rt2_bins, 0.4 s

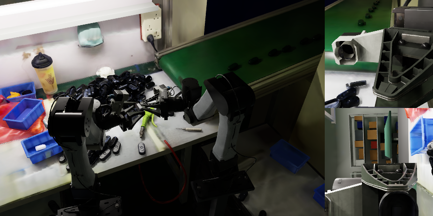R 283 -11 183, 20 98 -1, -3 -1 -100, 17. L 284 9 167, 30 -96 0, -96 -30 1, 56. Camera -576 127 935, 73 -18 -66, -24 -97 0

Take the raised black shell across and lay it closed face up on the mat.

0 125 108 128 127 126 128 207 126 134 128 135 129 129 110
